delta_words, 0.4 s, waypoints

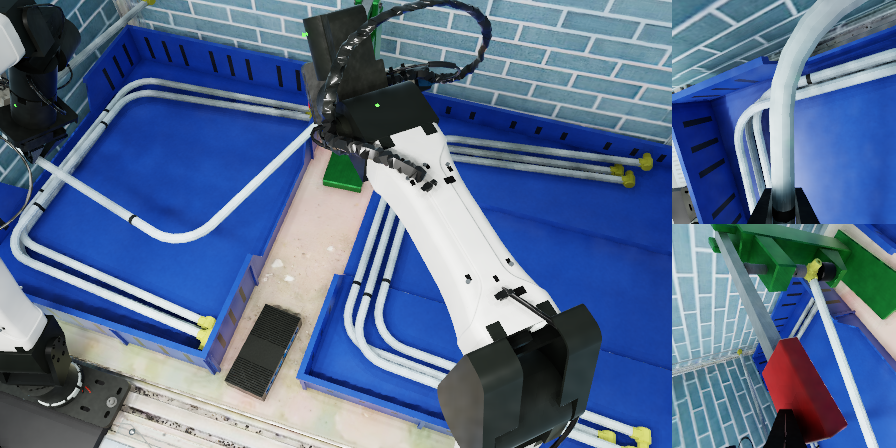R -16 484 502, -17 59 79, 22 80 -55, 0. L -486 622 517, -43 90 -9, 52 33 79, 13. Camera 800, -1 85 52, 100 1 0

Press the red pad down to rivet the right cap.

R right 2 down 44 near 1 tipnear 8 tipright 1 L left 2 tipleft 1 close 13
